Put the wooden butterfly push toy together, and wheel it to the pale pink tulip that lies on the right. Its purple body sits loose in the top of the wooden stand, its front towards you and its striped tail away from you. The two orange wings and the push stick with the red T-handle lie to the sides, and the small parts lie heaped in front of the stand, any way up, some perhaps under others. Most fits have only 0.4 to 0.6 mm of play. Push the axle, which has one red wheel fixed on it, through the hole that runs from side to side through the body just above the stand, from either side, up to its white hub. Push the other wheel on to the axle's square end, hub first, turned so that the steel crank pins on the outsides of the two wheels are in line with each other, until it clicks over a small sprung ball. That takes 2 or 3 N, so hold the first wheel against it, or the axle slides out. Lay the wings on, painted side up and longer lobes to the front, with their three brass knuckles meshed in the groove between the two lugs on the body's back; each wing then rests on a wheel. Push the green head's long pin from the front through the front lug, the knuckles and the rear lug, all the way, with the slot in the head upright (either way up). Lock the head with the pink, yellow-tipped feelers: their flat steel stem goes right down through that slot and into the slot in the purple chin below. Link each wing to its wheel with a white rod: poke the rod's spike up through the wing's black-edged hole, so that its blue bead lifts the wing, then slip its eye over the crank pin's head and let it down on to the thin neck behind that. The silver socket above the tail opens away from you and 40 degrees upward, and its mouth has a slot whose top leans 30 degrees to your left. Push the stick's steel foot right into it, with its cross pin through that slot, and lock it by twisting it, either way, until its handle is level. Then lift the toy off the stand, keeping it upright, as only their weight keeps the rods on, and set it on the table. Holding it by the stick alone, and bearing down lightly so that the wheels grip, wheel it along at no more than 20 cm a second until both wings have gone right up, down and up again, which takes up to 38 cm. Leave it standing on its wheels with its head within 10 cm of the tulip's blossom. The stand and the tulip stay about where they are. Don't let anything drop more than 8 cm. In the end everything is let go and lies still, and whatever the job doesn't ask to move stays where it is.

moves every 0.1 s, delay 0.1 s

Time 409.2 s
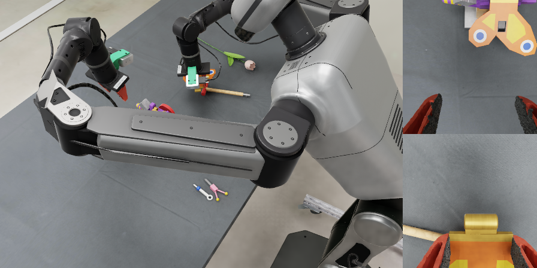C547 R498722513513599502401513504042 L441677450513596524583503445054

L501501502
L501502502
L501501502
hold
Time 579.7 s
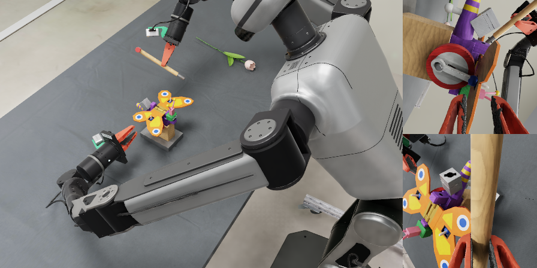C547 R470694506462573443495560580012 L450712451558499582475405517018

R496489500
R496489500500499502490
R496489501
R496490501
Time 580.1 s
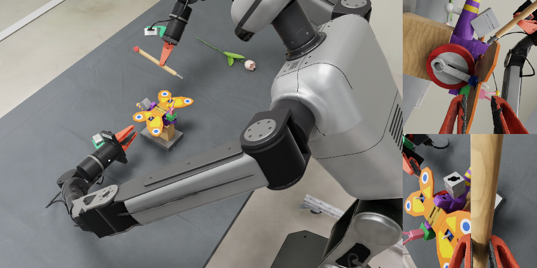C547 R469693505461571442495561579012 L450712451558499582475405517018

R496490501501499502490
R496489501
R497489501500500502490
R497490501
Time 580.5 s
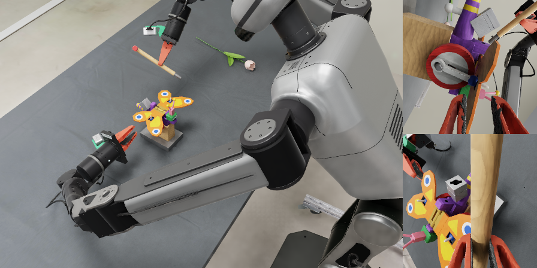C547 R468693505460570442494562579012 L450712451558499582475405517018

R497490501
R498491502
R497490501500499501490
R497490501
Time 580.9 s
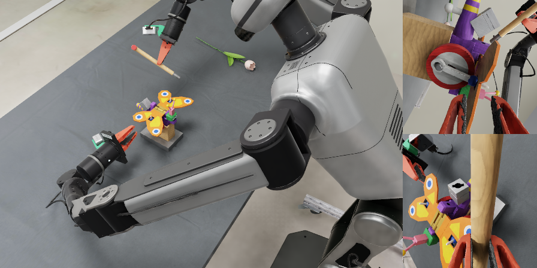C547 R467692505459570441494562578012 L450712451558499582475405517018

R497490501
R497490501501499502490
R497489501
R498490501
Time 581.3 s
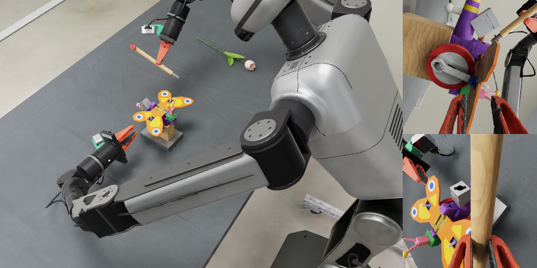C547 R466692505459569441493563578012 L450712451558499582475405517018

R498491501
R499491501
R499491501
R499491501
R499491502
R500493501
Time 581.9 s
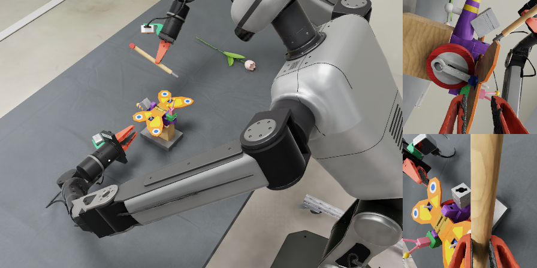C547 R466691505458569441493562578012 L450712451558499582475405517018

R500497501
hold
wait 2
R491502496498500502490
R470509486496502508490
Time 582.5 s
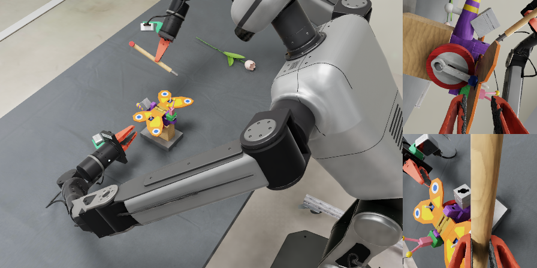C547 R465689505458569441491562578012 L450712451558499582475405517018

R446519474494505514490
R438529463493505515490
R444531460493505513490
R463525466495504508490
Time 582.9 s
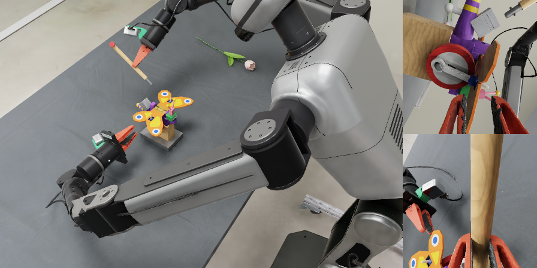C547 R442694498438552441483564575012 L450712451558499582475405517018

R485516478497501502490
R497509490
R500505499
R501503501
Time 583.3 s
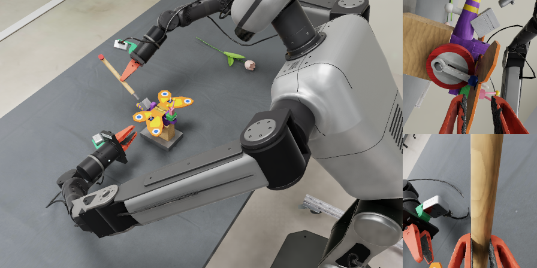C547 R438698491437550440482566573012 L450712451558499582475405517018

R501503501
R501503501
R501502500
hold
L500500500501500503500
L500501500502501511500
L499503500502502522500
L496503500504503533500
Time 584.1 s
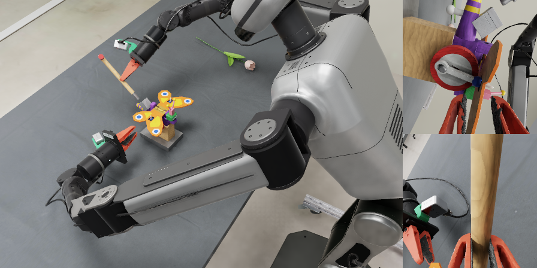C547 R438698491437550440482566573012 L451713452558507581490402516018

L493500499507504542500
L488496499510505549500
L483490498513507554500
L478481499516508557500
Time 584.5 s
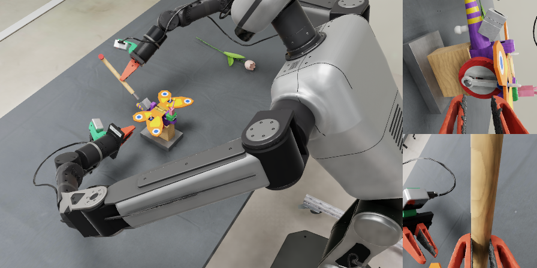C547 R438698491437550440482566573012 L447713453550534580556417501018

L476472501518508558500
L477462503519508557500
L481456503519509553500
L487453503518508548500
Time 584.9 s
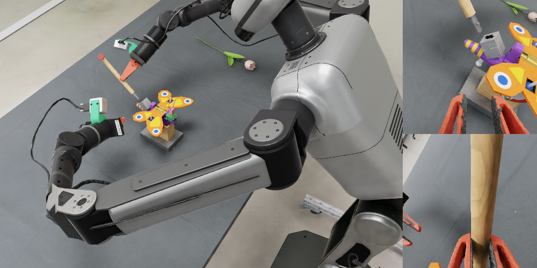C547 R438698491437550440482566573012 L440702454529544585595477479018

L492455502515506540500
L497463501512505530500
L498476500508503518500
L499491499503501507500
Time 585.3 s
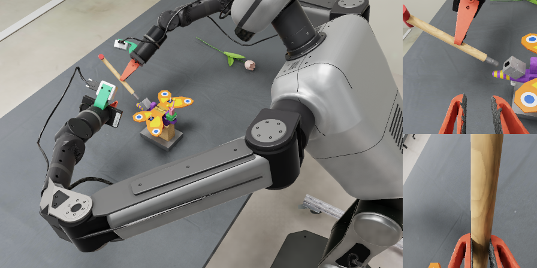C547 R438698491437550440482566573012 L437686456515537592590533472018

hold
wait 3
R501500500
R502500500
R503500500
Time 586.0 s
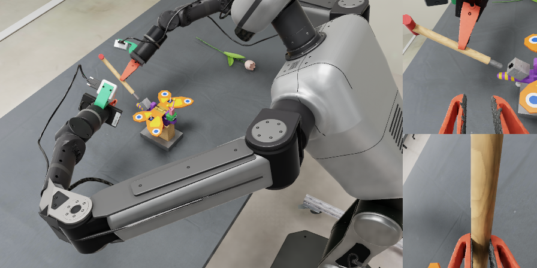C547 R438698492437550440482566573012 L437685455514537592590534472018

R504499499
R504499499501500501490
R503500499
R502500499
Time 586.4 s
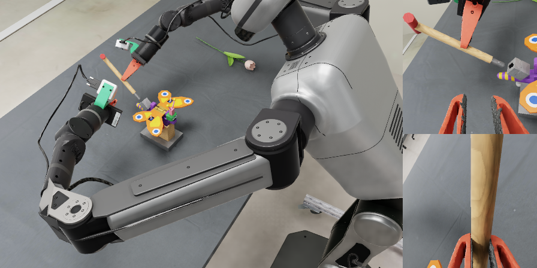C547 R439698492437550441482565574012 L437685455514537592590535472018

R502500499
R503499499
R503499499
R503499499
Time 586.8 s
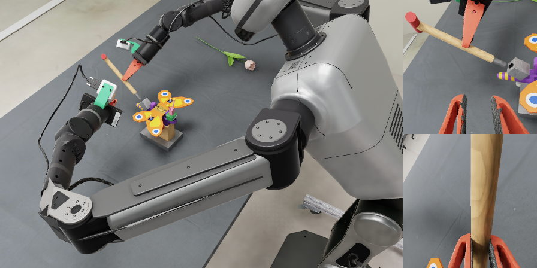C547 R440698491437550441482565574012 L437685455514537592590535472018

R503499499
R503499499
R503500499
R502500499
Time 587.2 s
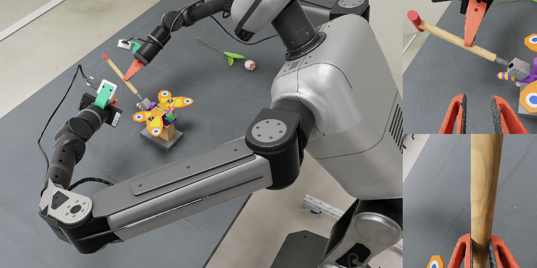C547 R441697491437550441482565574012 L437685455514537592590535472018

hold
hold
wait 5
R499498497502500501490
R498496495503500501490
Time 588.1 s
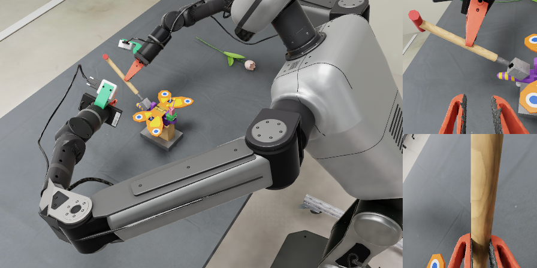C547 R441698491436550441482564574012 L437685455514537592590535472018

R499495495
R499497497
R499497498
R499497499
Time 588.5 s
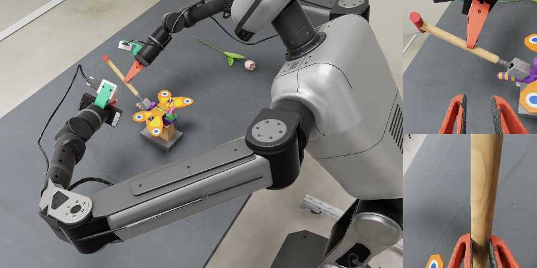C547 R441698490436551442482563575012 L437685455514537592590535472018

R499497499
R499497499
R499498499
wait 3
R501501501
R502501501
R502502500499499500490
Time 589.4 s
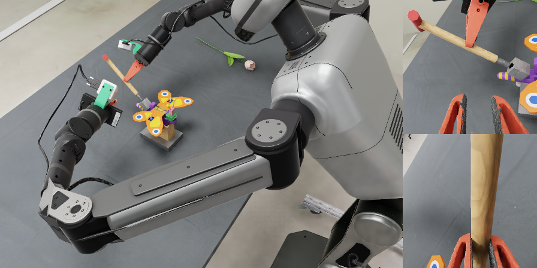C547 R441697490436551442482563575012 L437685455514537592590535472018

R502503500
R502504500
R502505501
R502505500
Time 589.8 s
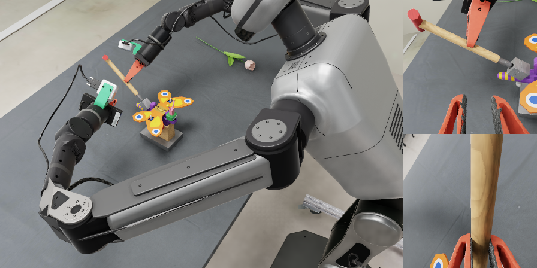C547 R442697489437550441480564575012 L437685455514537592590535472018

R502505501
R502504501
R503505500
R503505500
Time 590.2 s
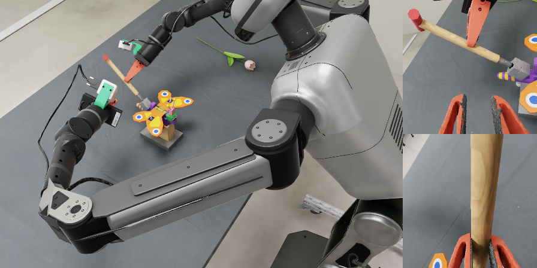C547 R442697489437550441480563575012 L437685455514537592590535472018

R503505500
R503505500
R503506500
R503506499
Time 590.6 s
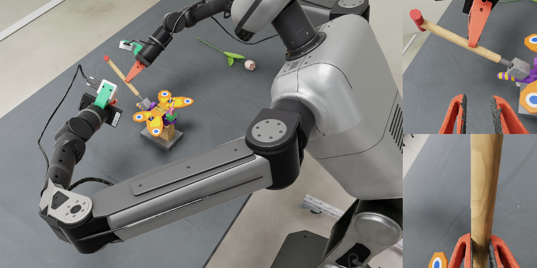C547 R442697489436550441480563575012 L437685455514537592590535472018

R503506499
R503505500
R502505500
R502505500
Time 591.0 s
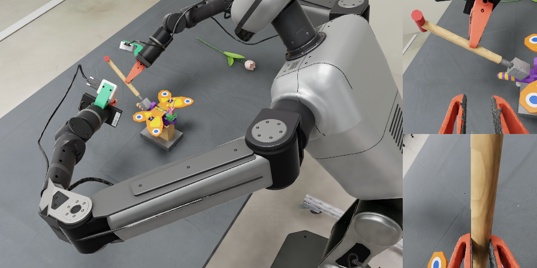C547 R442697489436550441480563575012 L437685455514537592590535472018

R502505500
R502504500
R501502501
hold
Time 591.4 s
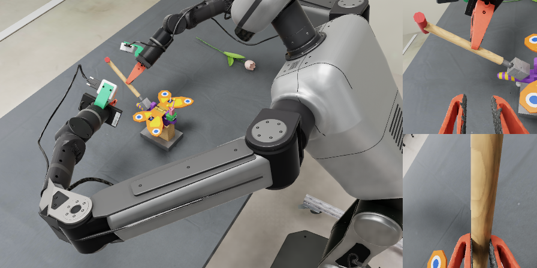C547 R443698489437550441480564575013 L437685455514537592590535472018

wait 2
R501502500
R502503499
R503504499
R503503499
R503503499
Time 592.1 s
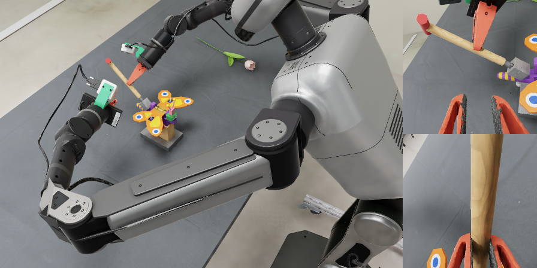C547 R444699488437550441481564575013 L437685455514537592590535472018

R502503499
R502503499
R502502499
R502502500
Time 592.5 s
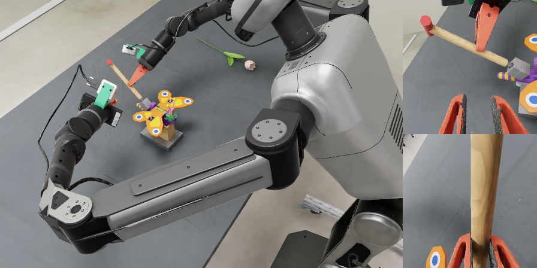C547 R444700488437550441481564575013 L437685455514537592590535472018

R502503499
R502503499
R503504499
R503504499
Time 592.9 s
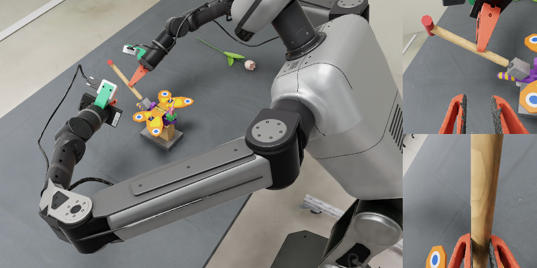C547 R445700488436550441481564575013 L437685455514537592590535472018

R503504498
R502504499
R502504499
R502503499
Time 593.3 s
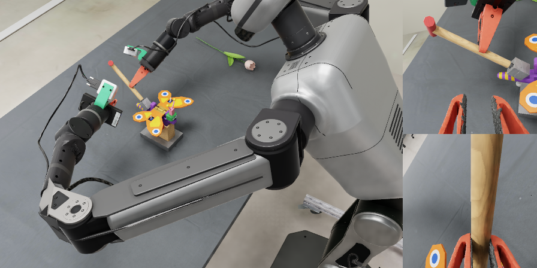C547 R445701487436549441481564574013 L437685455514537592590535472018

R502503499
R501503499
R501503499
R501502499
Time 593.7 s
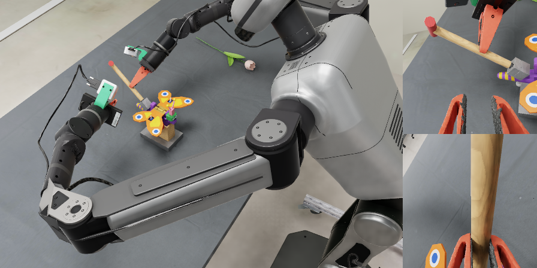C547 R445701487436550441481564574013 L437685455514537592590535472018

R501502500
R501502500
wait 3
R500501499502503498490
R500500500504505496490
R501499500507505496490
R501499500508506496490
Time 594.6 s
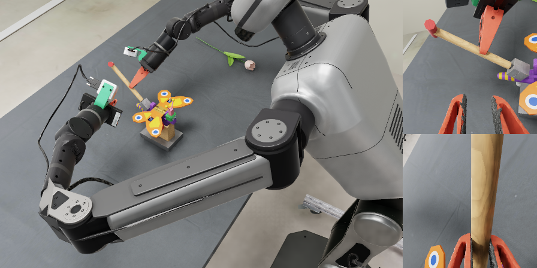C547 R445701487435555448489562578013 L437685455514537592590535472018

R500499499509506496490
R500499499508506495490
R500499498508506495490
R500499499508507495490
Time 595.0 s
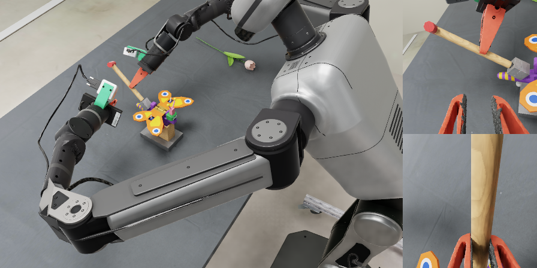C547 R445701487434564460501554584013 L437685455514537592590535472018

R500499499508507495490
R500499498508506495490
R500499497508506495490
R500499498508507494490
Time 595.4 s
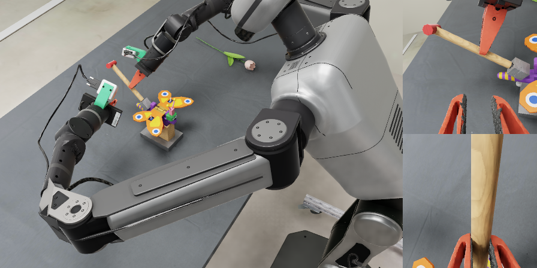C547 R445701487435570472511545588013 L437685455514537592590535472018

R500499498507506495490
R500499498506505496490
R501500498503503497490
hold
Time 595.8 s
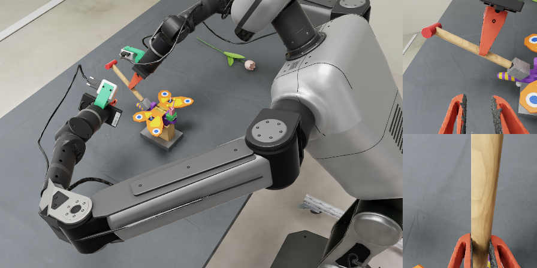C547 R445701487437576484521537591013 L437685455514537592590535472018

hold
hold
hold
hold
hold
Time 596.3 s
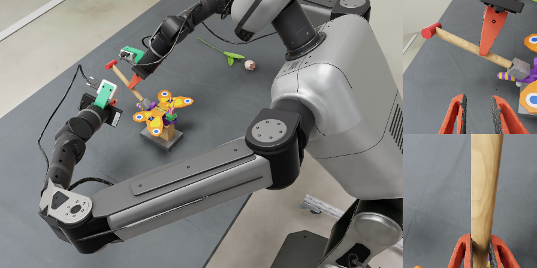C547 R445701487437576485521536591013 L437685455514537592590535472018

hold
R500500500502503498490
R500500500504505497490
R500500500507506496490
R499500499507507495490
